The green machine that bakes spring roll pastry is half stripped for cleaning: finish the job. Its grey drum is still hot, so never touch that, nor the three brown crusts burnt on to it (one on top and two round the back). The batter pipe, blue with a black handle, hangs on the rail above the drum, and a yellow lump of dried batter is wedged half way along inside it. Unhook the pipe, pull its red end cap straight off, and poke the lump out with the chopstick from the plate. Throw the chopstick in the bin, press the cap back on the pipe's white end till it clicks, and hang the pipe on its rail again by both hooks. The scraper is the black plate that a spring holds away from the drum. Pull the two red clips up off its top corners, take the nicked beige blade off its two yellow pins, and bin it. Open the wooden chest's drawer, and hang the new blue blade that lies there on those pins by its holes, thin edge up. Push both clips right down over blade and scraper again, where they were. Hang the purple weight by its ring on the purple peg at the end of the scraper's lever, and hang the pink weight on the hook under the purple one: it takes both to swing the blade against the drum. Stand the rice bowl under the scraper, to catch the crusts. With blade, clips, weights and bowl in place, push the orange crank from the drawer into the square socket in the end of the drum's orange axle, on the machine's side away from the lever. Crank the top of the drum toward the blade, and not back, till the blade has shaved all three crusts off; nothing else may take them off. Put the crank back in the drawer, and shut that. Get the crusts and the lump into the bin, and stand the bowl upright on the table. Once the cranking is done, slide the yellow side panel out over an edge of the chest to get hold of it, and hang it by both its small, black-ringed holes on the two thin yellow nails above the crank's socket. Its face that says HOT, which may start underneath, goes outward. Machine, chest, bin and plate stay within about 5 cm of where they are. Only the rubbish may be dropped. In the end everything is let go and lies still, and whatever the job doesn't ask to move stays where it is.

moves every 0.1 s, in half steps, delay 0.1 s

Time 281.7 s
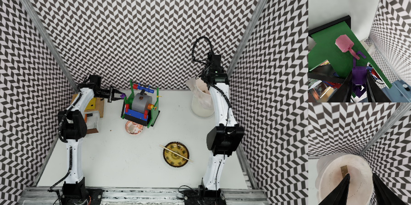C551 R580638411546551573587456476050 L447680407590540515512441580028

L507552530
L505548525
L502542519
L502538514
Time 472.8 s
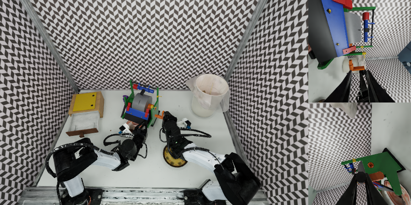C551 R510670367491522597490597477017 L482675357534494594502400493034

R525484468494476495490 L577498480502512496500
R515508474491478491490 L566498484502510496500
R508516475490480493490 L554496487502508496500
R504516475492480494490 L544494488502506496500
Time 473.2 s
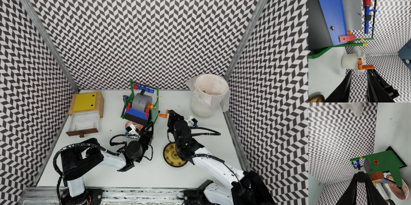C551 R515663364483521596491597478017 L491676354538494592501400493034

R505510476494482495490 L546492489502508496500
R506504479496484496490 L542494488502508496500
R505504480497486496490 L536496491501506498500
R504506484496488498490 L530498493
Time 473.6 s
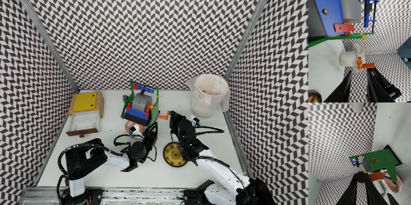C551 R516662362477523595494597475017 L497675353541492591499400492034

R504506484496490498490 L529496492501504498500
R504504484498492499490 L527498491
R504502484498492499490 L526500493501504498500
R504500487500492500490 L526498493
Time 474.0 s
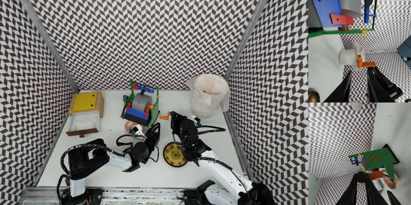C551 R516662361474524593496596474017 L500675352543492590498400492034

R504502488 L521496495
R503502490 L515494496
R501504489 L511496496
R503504490 L508498497
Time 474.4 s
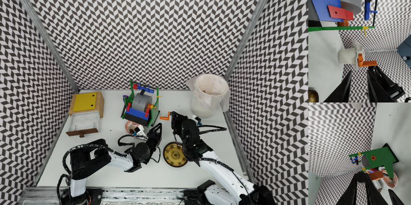C551 R517661360472524593496596474017 L502675351544491590498400491034

R503502490 L508498497
R504502491 L508498497
R504504493 L507498499
R502506496 L504498500
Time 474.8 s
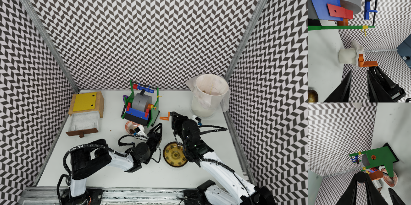C551 R517661359471523593496597474017 L503675351544491589497400491034

R501506498
R500504500
hold
hold
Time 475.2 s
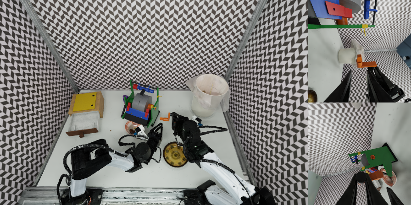C551 R517662359471524592496596474017 L503675351544491589497400491034

hold
L510498512501500503500
L518498522502500505500
L515498523
L512500526
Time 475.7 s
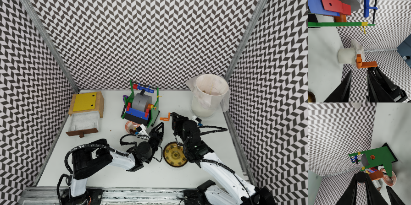C551 R517662359471524592496596474017 L506674353544491589498400491034

L506504528
L510502530
L508502520
L508502515
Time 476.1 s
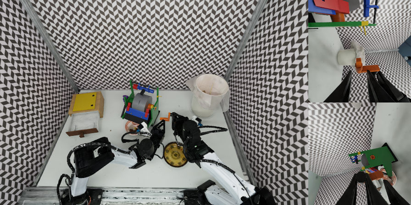C551 R517662359471524592496596474017 L507674356543491590499400491034

L508502515
L508500520
L509500522
L506500519
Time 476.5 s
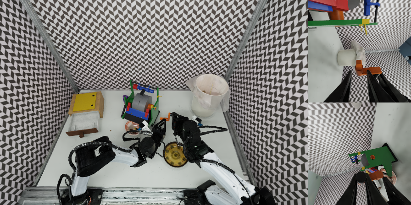C551 R517662359471524592496596474017 L508674358543492590500400491034

L504500513
L503502508
L502500505
L500500504
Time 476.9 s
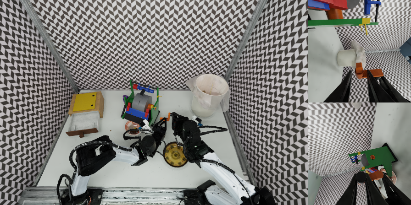C551 R517662359471524592496596474017 L509674359543492590500400491034

L500500504
L500500504
hold
hold
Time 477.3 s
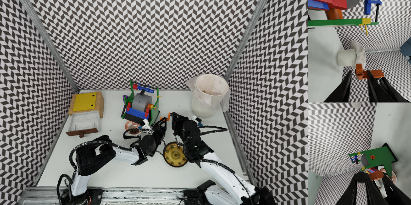C551 R517662359471524592496596474017 L509674360544492590500400491034

hold
L500500500499500497466
L499500502499498497466
L499500502499498497483
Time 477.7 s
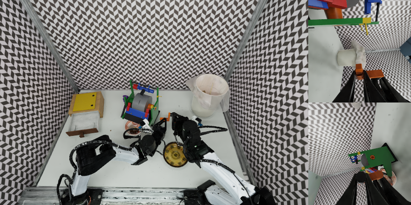C551 R517662359471524592496596474017 L509674360544492589500400491018

L499498502501498498484
L497498501500498500484
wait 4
R498498499500500500528
R498498499500502500528
R500498500500502500523
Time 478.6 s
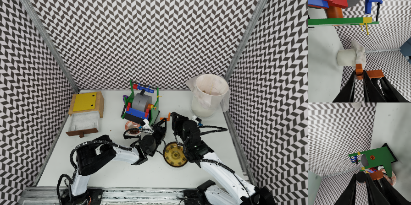C551 R517662359471524593497596474032 L509674360544492589500400491018

hold
hold
hold
hold
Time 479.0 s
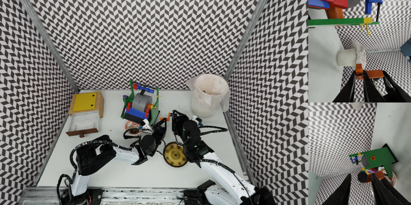C551 R518662359472524593496597474044 L509675360544492589500400491018

hold
hold
hold
hold
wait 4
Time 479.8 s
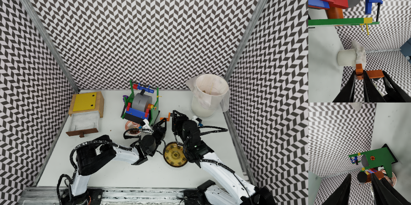C551 R518662359472524593496596474044 L509675360544492589500400491018

hold
hold
R507492472
R514486445
R503494436500492487500 L476500499492500498490
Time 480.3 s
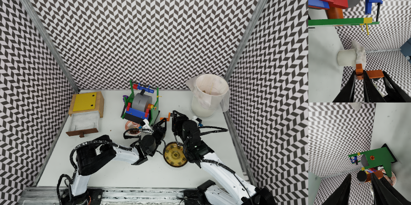C551 R518661358472524593496596474044 L509675360544492589500400491018

R489518441498486472500 L454504497485498499490
R475556470493482461492 L426506496477496497490
R470568487490482457492 L411506500470496496490
R472566497492484458495 L406512500467496495490
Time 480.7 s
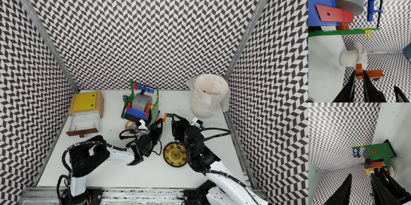C551 R515657350466523591504597477039 L501675359542498591501400497018

R479550498496488467500 L432518497472498497490
R477538497500486469500 L437528493471500499490
R475532501502486470500 L436538490466502501490
R471532504502484465500 L419540488463500502490
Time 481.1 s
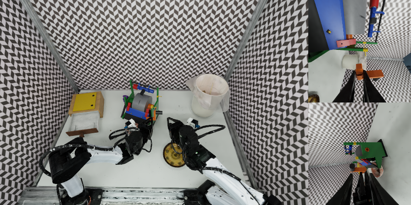C551 R510664350464531588521595475036 L489674360539508592499400509018

R478522504503486472500 L434528494469500500490
R478512504506486474500 L435530492469500500490
R473510504507484472500 L432540488465502503490
R467516504506482470500 L415548486461500503490
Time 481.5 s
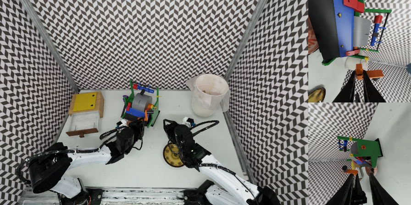C551 R506668350462537585534591476036 L477674360538519591498402521018

R473512504505486476500 L433540487468500502490
R476512504505486476500 L437540484466502501490
R473512504505484473500 L435546483463502502490
R468518506505482469500 L420548482459502502490
